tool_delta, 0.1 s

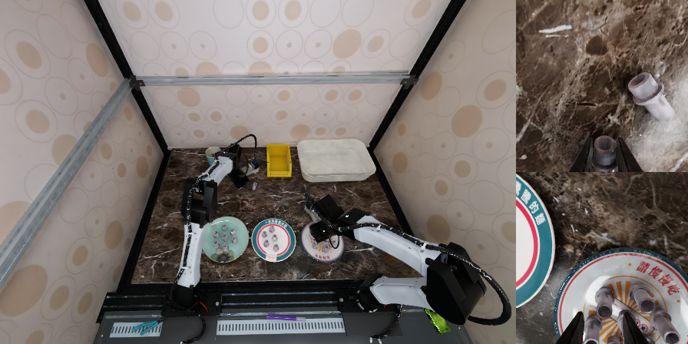R 226 806 344, -17 94 29, 89 1 46, 34. L -72 856 607, 26 95 18, 56 0 -83, 21. Camera 877, 0 78 62, 100 0 0

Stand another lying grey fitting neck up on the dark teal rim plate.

R526497470496523493500 L516543465482508476494
